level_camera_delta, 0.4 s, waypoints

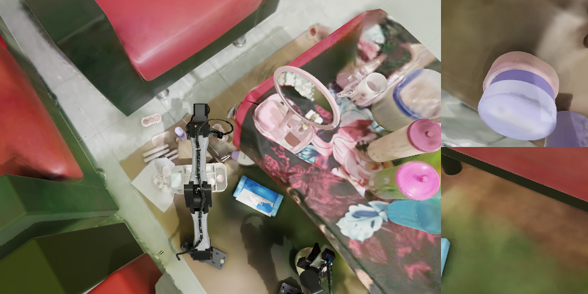R 353 996 -148, 35 53 77, 91 -1 -41, 0. L -113 1131 348, -21 93 30, -28 24 -93, 77. Camera 1222, 0 97 22, 100 0 0

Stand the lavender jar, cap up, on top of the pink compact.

R500500500500500500501 L500492502502500499501
